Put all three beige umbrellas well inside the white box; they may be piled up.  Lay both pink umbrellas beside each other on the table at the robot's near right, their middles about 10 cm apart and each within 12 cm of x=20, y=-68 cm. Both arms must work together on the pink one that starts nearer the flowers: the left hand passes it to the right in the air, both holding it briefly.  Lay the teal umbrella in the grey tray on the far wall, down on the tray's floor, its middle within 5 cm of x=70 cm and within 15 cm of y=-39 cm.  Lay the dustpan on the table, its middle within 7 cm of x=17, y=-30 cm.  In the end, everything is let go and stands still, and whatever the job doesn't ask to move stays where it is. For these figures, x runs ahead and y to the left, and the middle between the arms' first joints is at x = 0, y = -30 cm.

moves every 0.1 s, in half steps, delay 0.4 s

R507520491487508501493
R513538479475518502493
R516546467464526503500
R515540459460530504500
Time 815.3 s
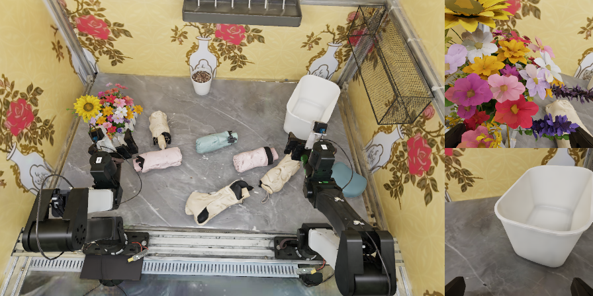C559 R576693384502530595599515493091 L413696384483510598596480519091

R507518460463532505500
R499508459462534508500
R494504457461534510500
R495504454459538511500
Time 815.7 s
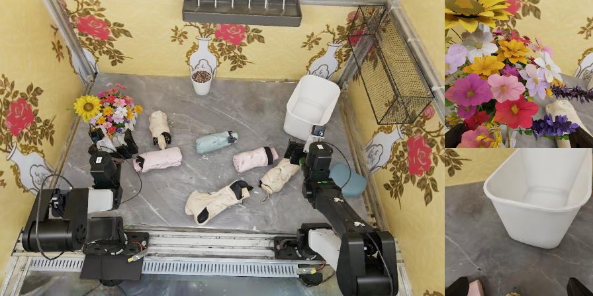C559 R577699380507542591598515485084 L413696384483510598596480519091

R496510451456538510500
R493512449455538511500
R494510446455538511500
R492508447455538511500
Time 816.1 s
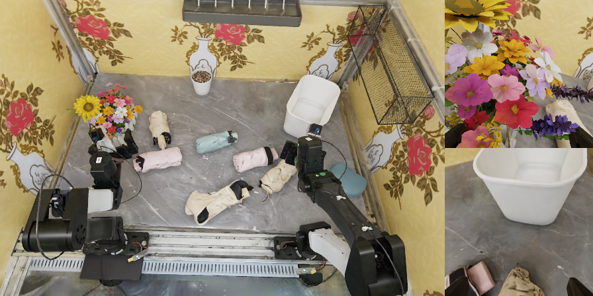C559 R573699376515557581595516472084 L413696384483510598596480519091

R492508447455538511500
R489508446455538511500
R489508446455536511500
R485506445455536511500
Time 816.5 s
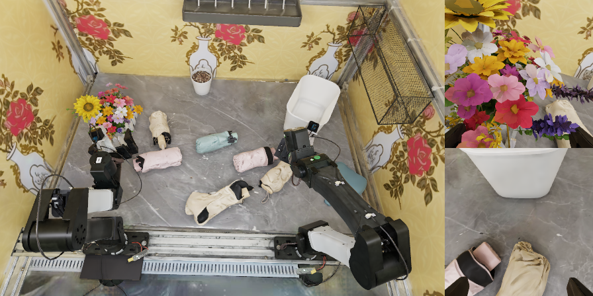C559 R569700371520573565589515456084 L413696384483510598596480519091

R483506457459534511500
R479502468464534512500
R470510476479526511500
R463516481491516508500
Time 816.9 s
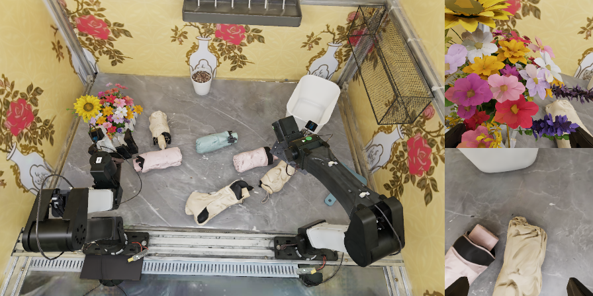C559 R566700366523586545579510440084 L413696384483510598596480519091

R464518483499508507500
R483524481496506500500
R502528480492506497500
R510528478489504494500
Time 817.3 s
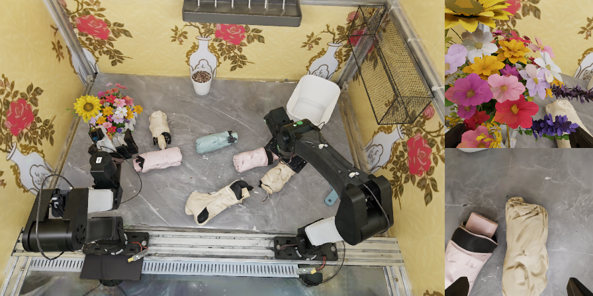C559 R560701364522592531569508428084 L413696384483510598596480519091

R513524479491502493500
R512522482491502493500
R514522481491502493500
R514520481491500493500
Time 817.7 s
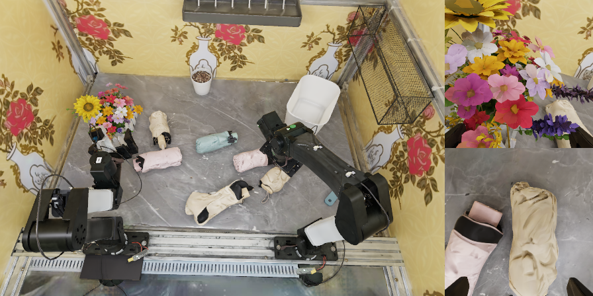C559 R557704363520593531568509427084 L413696384483510598596480519091

R512518482491500493500
R511514484491500493500
R510508487491500495500
R510508487493500494500
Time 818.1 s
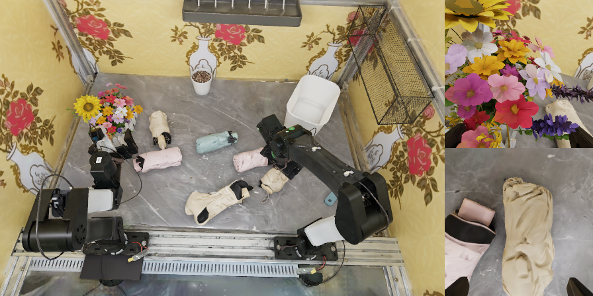C559 R558707361521594529567507426084 L413696384483510598596480519091

R508506488493500494500
R508506488493500494500
R510506489493500494500
R510506489493500494500
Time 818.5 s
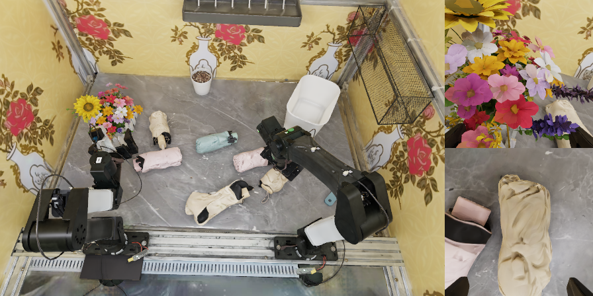C559 R558708360521594527567506426084 L413696384483510598596480519091

R510506489493500494500
R510506487493500494500
R510506487493500494500
R510504487493500494500
R510504487493500494500
R508504488493500494500
R510504487493500494500
R510504487493500494500
R510504489493500494500
R510504487493500494500
R508504488493500494500
R508504488493500494500
R510504487493500494500
R510504489493500494500
R510504489493500494500
R510502487493500494500
R508502488493500494500
R508502488493500494500
R503518501501502497500
R496534515507504501500
R495556519507502501500
R496566521507502501500
R504570518504500500500
R509570516
R517564504498500494500
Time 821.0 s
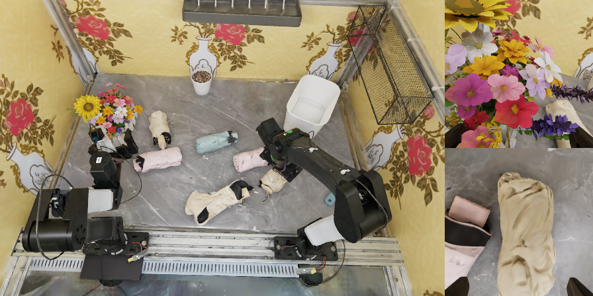C559 R558712361521594528567507426084 L413696384483510598596480519091

R523560492491502493500
R515538494491500495460
R511518495494500496460
R507504497498500496460
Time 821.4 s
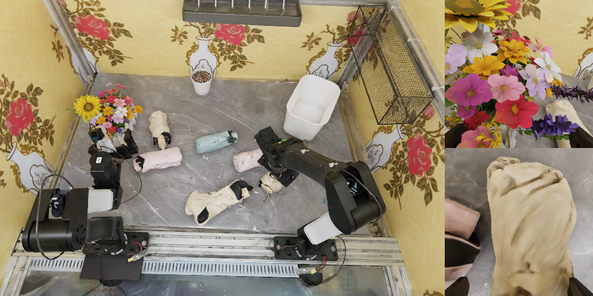C559 R558724362522594528567507426084 L413696384483510598596480519091

R507504497498500496460
R507504497498500496460
R517486464486498493490
R528466433474494491490
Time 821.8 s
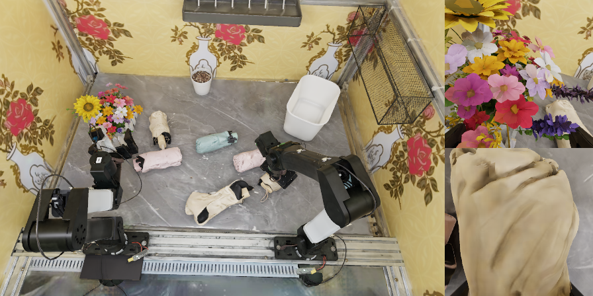C559 R560729361523594525567504425070 L413696384483510598596480519091

R523422427478488494490
R514380437489484500490
R508354488503480507490
R508348527511478510490
R519366559508476509490
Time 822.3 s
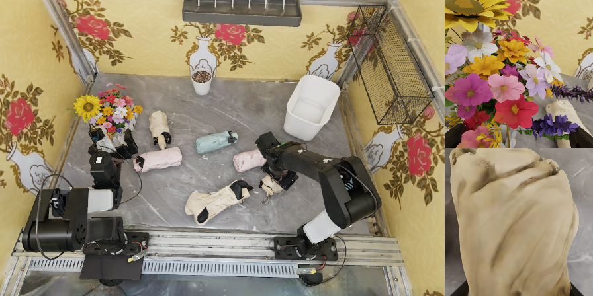C559 R561728357523595520567499426070 L413696384483510598596480519091

R533382575505478507490
R541398589503478507490
R541412598502478506490
R535430591502478506490
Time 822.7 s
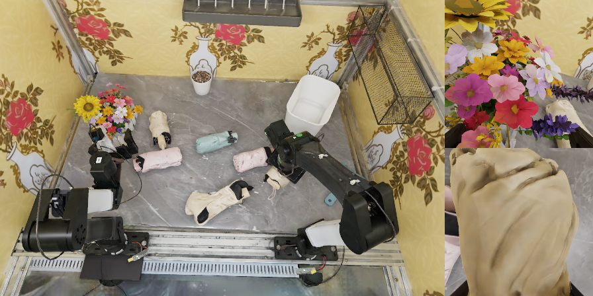C559 R561707358515595527572508431070 L413696384483510598596480519091

R528442579504478505490
R526450569504480505490
R518460551504484505490
R521462558506486504490
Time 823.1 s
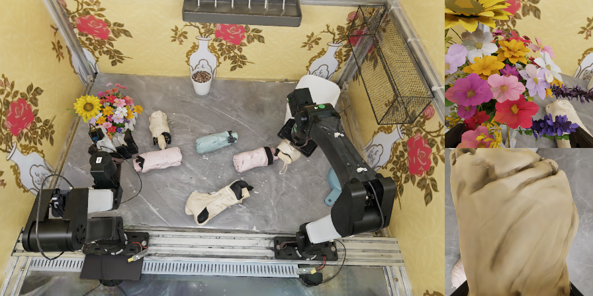C559 R568691374509595531575514435070 L413696384483510598596480519091

R524466564506486504490
R528464579509488505490
R524468566508490503490
R524474566508488503490
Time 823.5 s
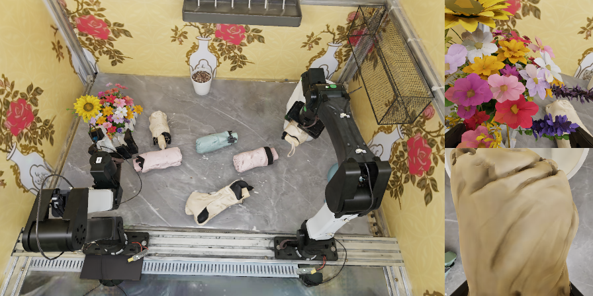C559 R572686386504594533578517440070 L413696384483510598596480519091

R525478568509488505490
R531480580509488505490
R526482565509490505490
R525486563510490502490
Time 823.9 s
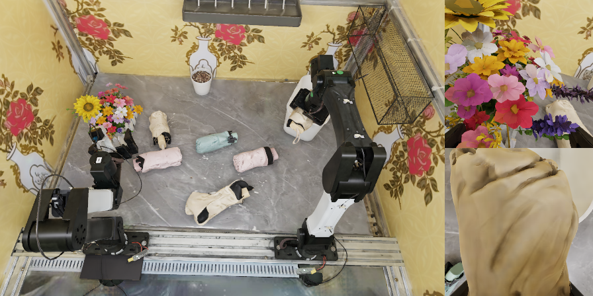C559 R576683397501594535580520443070 L413696384483510598596480519091

R524490564511490504490
R529490581512490503490
R525492568512492503490
R526496565515494500490
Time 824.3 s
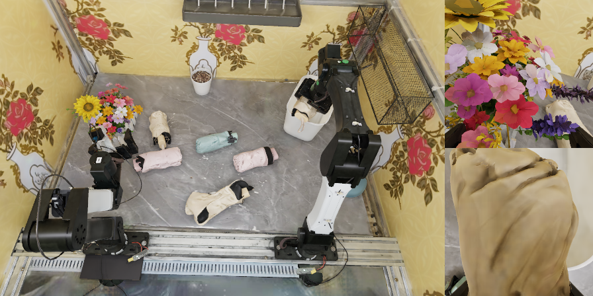C559 R581683409498593536581523446070 L413696384483510598596480519091

R525496568519496498490
R529490588527496497490
R528486584527498497490
R524510570523498497490
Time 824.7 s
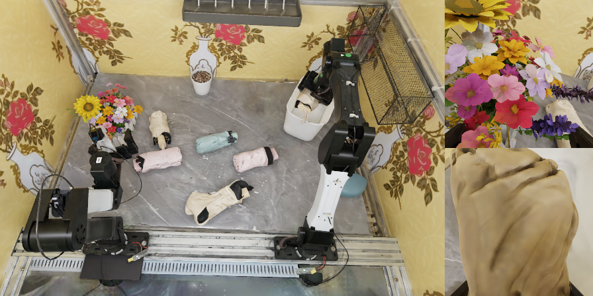C559 R585686420496592539582525449070 L413696384483510598596480519091

R520528557521498498490
R515534550521498498490
R512548536517498499490
R510542528517498499490
